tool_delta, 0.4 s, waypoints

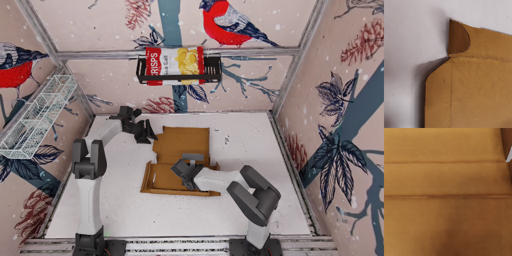R -12 873 409, 4 78 63, 100 1 -7, 41. L -229 834 622, 61 73 31, 77 -63 -3, 54. Camera 887, -1 76 65, 100 2 0

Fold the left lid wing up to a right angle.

R491506502497496499501 L494501501497494502501
